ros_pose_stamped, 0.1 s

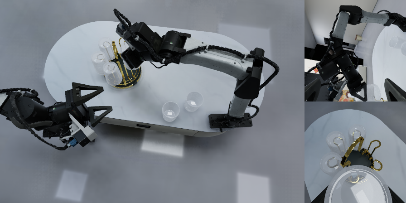R 230 51 273, 53 54 -66, 72 -69 2, 70. L -8 112 372, 29 -96 -4, -25 -3 -97, 93. Camera -196 -29 854, 35 0 -94, -4 -100 -2
right_pose: {position: {x: 0.2299, y: 0.0506, z: 0.2730}, orientation: {x: -0.835, y: -0.363, z: -0.384, w: 0.155}}
right_gripper: {position: 0.0702}
left_pose: {position: {x: -0.0084, y: 0.1116, z: 0.3719}, orientation: {x: -0.192, y: 0.695, z: -0.693, w: 0.015}}
left_gripper: {position: 0.0933}

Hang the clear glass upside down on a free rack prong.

right_pose: {position: {x: 0.2425, y: 0.0633, z: 0.2594}, orientation: {x: -0.829, y: -0.358, z: -0.394, w: 0.174}}
right_gripper: {position: 0.0635}
left_pose: {position: {x: -0.0080, y: 0.1020, z: 0.3596}, orientation: {x: -0.258, y: 0.713, z: -0.652, w: 0.017}}
left_gripper: {position: 0.0937}
